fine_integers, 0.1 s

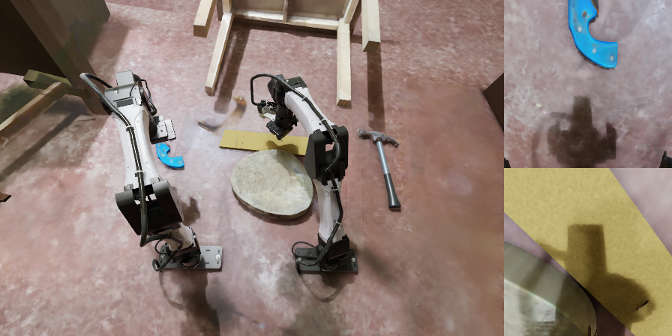R 420 -73 100, 1 1 -100, 70 -72 0, 1. L 287 325 243, 21 9 -97, 34 -94 -1, 90. Camera -162 40 915, 48 -1 -88, 2 -100 2
42038,-7334,9975,-29060,-11833,-138,135,28672,32480,24264,-30245,-5346,-3486,9029

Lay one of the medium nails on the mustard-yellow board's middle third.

44050,-7654,7368,-30329,-7790,260,0,28676,32469,24268,-30249,-5330,-3487,9155
